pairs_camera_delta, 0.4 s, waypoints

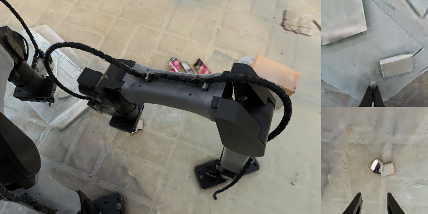R -89 48 631, -2 42 91, 32 -86 40, 38. L -341 -22 644, 0 39 92, 100 0 0, 6. Camera 697, 2 -38 -92

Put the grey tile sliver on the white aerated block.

R: position x=-4 y=+8 z=+32 rotation rx=+1.6 ry=-0.7 rz=-3.4 grip=+1 | L: position x=-8 y=-1 z=+10 rotation rx=+0.6 ry=-1.0 rz=-1.3 grip=+16
